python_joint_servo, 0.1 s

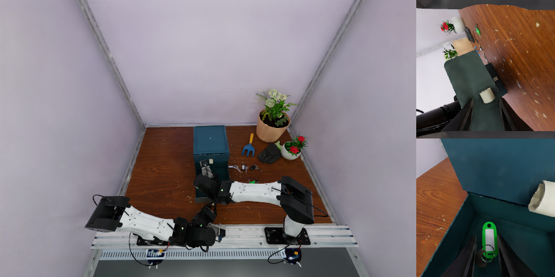R joints 71 104 69 -10 41 33, 266 85 125, 79 26 -55, 32 -95 2, 30. L joints -98 65 22 -1 -61 71, 113 50 109, 81 -46 -35, -11 47 -87, 45. Camera -115 65 867, 65 0 -76, 0 -100 -1
right.servo_j([1.234, 1.816, 1.197, -0.169, 0.716, 0.571])
right.gripper.move(0.030)
left.servo_j([-1.709, 1.128, 0.381, -0.025, -1.064, 1.237])
left.gripper.move(0.045)

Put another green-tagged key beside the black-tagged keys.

right.servo_j([1.210, 1.705, 1.115, -0.146, 0.655, 0.532])
right.gripper.move(0.027)
left.gripper.move(0.046)
